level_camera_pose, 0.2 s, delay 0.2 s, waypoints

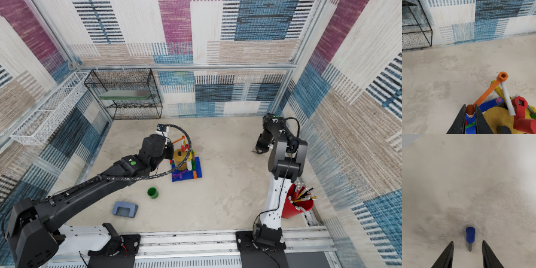R 343 761 483, 3 100 0, -45 1 -89, 33. L -154 572 405, 17 51 84, 98 -1 -19, 10. Camera 794, -1 78 62, 100 1 0
R586690371503600500455501411033 L462643351517551584598499481010

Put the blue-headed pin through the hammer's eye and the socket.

R586695370503600498455500411034 L462643351518551584598499480000
